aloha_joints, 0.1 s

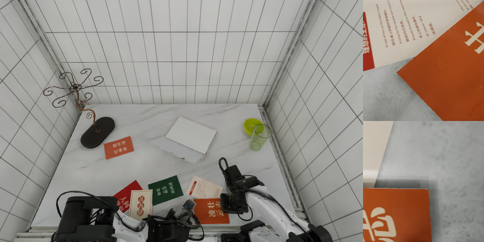R joints 18 60 27 -54 -7 20, 123 -243 15, -1 12 -99, -4 -99 -12, 29. L joints -88 107 37 27 -37 -28, 112 -81 13, 62 -56 -55, -68 -73 -2, 9. Camera -116 -53 876, 65 0 -76, 0 -100 0
[-1.530, 1.871, 0.644, 0.469, -0.646, -0.491, 0.10, 0.316, 1.051, 0.468, -0.948, -0.119, 0.353, 0.32]

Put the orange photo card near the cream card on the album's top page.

[-1.527, 1.924, 0.648, 0.424, -0.593, -0.477, 0.10, 0.319, 1.064, 0.436, -0.914, -0.117, 0.373, 0.33]
